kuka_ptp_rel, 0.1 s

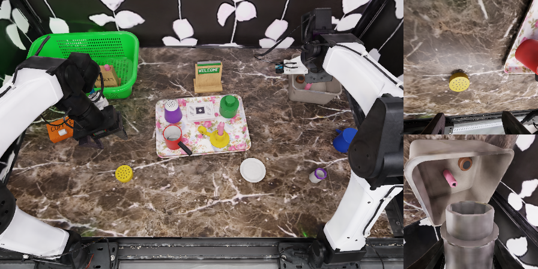R joints 4 116 97 -40 33 -89, 507 -365 160, 47 -52 -72, 85 3 53, 49. L joints -10 96 77 -74 13 -22, 280 228 128, -11 -23 -97, 28 -94 19, 65. Camera -3 -2 719, 45 -1 -89, 0 -100 1

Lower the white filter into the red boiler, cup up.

R: PTP_REL {A1 0.98, A2 -1.56, A3 -1.11, A4 -0.46, A5 -1.70, A6 2.01}
R: GRIP(36.0)
L: PTP_REL {A1 -0.23, A2 1.13, A3 2.90, A4 -1.68, A5 2.39, A6 0.12}
L: GRIP(65.5)
